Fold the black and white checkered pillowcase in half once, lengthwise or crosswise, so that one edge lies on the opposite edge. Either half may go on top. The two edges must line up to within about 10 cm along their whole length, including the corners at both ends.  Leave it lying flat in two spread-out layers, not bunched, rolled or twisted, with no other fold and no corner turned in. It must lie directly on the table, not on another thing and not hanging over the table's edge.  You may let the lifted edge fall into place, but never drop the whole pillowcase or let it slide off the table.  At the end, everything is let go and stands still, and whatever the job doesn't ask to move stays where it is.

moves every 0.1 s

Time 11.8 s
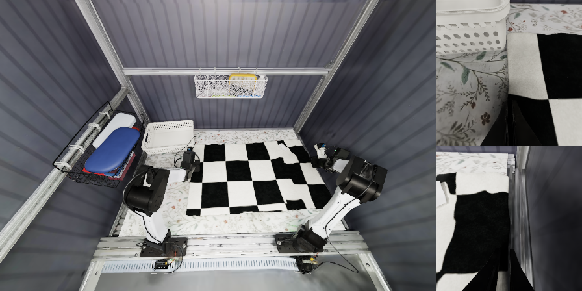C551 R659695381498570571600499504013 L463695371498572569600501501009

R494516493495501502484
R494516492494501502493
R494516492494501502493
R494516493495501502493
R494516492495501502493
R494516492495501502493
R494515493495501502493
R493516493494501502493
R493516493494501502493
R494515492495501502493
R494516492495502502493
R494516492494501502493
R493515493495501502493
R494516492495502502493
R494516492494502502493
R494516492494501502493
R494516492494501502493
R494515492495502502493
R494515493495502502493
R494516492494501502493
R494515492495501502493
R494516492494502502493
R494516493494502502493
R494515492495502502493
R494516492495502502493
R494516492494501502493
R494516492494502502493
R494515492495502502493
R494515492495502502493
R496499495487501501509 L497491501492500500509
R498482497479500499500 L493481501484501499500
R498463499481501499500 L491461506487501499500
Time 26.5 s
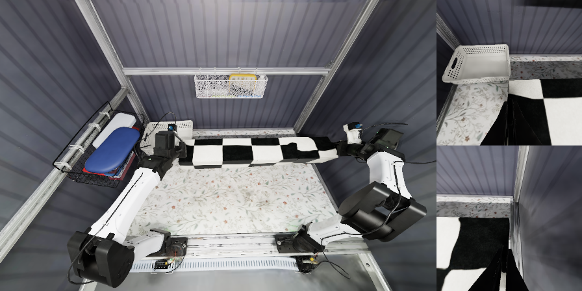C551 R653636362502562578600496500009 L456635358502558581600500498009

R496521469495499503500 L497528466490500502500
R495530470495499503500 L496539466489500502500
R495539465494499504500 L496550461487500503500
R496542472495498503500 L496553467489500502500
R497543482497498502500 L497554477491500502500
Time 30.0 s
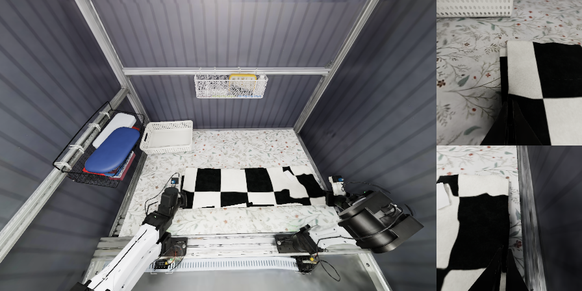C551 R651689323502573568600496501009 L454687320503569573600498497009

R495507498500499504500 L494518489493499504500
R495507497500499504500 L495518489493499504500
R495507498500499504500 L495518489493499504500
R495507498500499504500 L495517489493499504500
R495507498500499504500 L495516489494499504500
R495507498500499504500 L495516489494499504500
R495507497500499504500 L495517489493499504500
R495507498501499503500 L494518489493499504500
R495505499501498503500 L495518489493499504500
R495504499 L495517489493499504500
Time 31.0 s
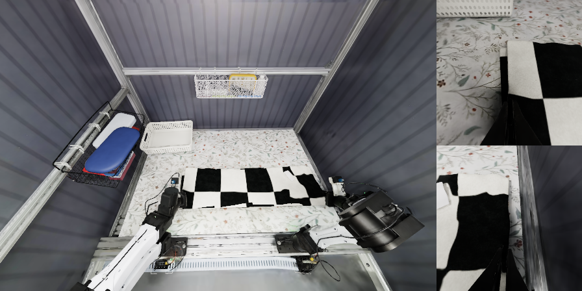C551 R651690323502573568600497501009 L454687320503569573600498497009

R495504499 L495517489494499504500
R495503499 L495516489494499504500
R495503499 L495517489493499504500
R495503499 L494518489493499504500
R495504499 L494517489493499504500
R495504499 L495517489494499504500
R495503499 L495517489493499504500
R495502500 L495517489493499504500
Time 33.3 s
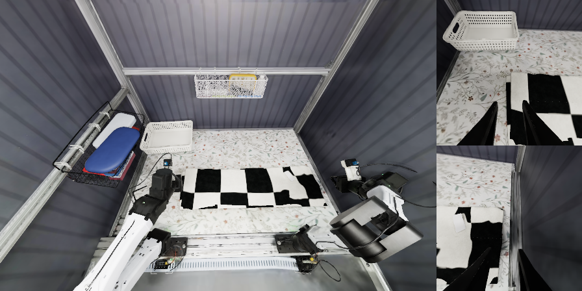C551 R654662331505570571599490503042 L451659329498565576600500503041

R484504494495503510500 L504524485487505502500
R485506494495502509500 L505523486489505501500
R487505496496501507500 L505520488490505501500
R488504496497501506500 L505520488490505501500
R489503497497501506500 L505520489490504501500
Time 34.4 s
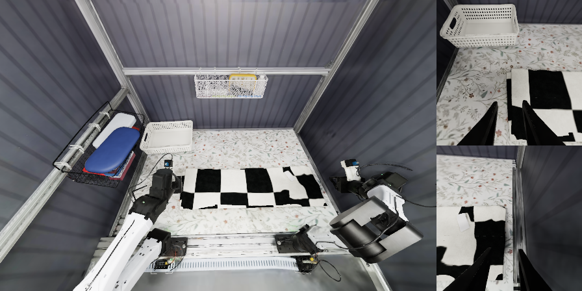C551 R653663330503572569600494502042 L452660327498568573600501501041

R490502498498500505500 L505517491492504501500
R490502498498500505500 L503515492493503501500
R490502498498500505500 L502510495496502501500
R491501499498500504500 L502507496497501500500
R493500500499500503500 L502506497
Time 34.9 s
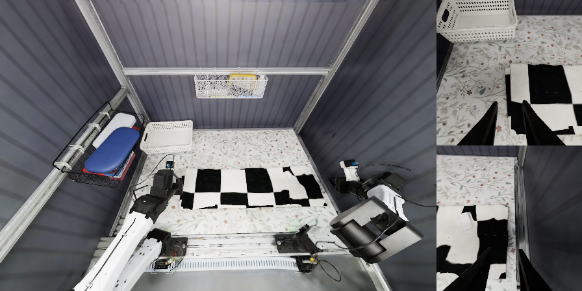C551 R651664330500573568600498502042 L452663326500572570600501499041

R495499500 L501506497
R498499500 L501505498
R498499500 L501505498
R498499500 L501505498
R498499500 L501505498
R498499500 L501505498
L501505498
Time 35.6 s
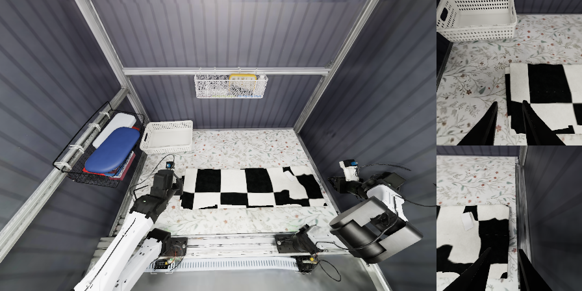C551 R650664330500573568600498502042 L452663325500572569600501499041

L500504498
L500502499
hold
hold
hold
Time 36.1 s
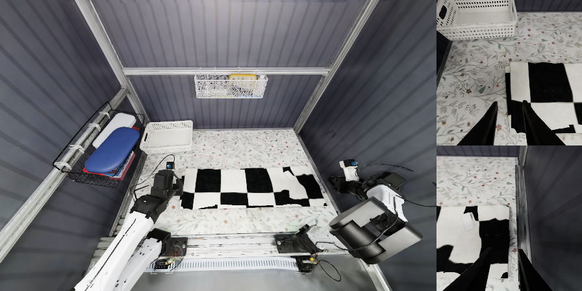C551 R650663330500573568600499502042 L452664325500573569600502499041

hold
hold
hold
hold
hold
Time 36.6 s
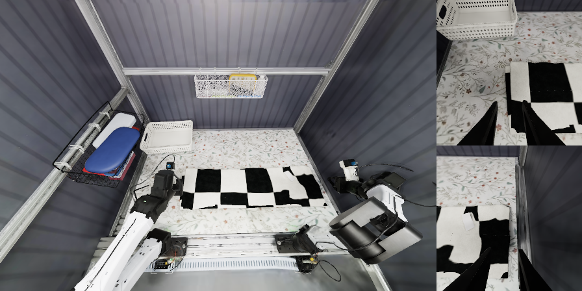C551 R650663330500573568600499502042 L452664325500573569600502499041

hold
hold
hold
hold
hold
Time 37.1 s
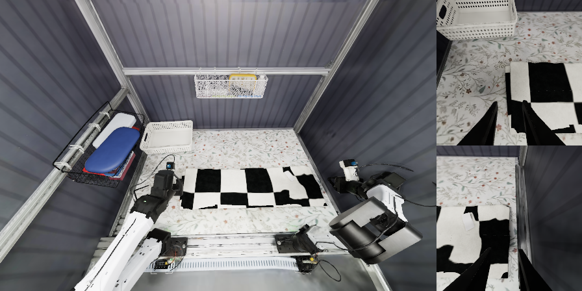C551 R650663330500573568600499502042 L452664325500573569600502499041

done
